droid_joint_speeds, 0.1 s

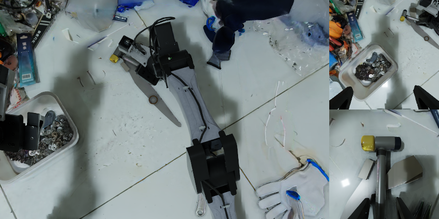R joints 25 149 132 -45 -19 -40, 526 75 25, 25 48 -84, 92 -38 6, 40. L joints 12 77 98 -83 6 12, 280 273 299, 46 0 -89, -2 -100 -1, 92. Camera 188 -31 887, 24 3 -97, 12 -99 0

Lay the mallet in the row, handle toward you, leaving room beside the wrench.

[0.00, 0.01, 0.02, -0.01, 0.00, 0.00, 0.58, 0.00, 0.00, 0.00, 0.00, 0.00, 0.00, 0.00]
